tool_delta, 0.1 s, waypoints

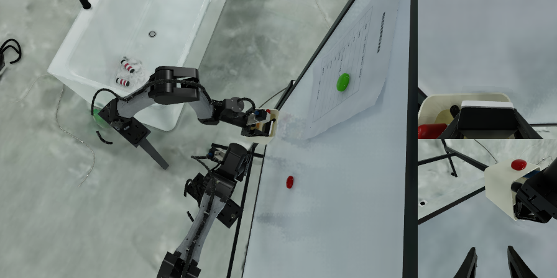R 136 934 194, 50 74 46, 19 -61 77, 38. L 224 965 317, 94 27 -22, -23 0 -97, 54. Camera 1976, 0 96 27, 100 0 0

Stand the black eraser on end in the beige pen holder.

R500500500501501500499 L497500500501498499511
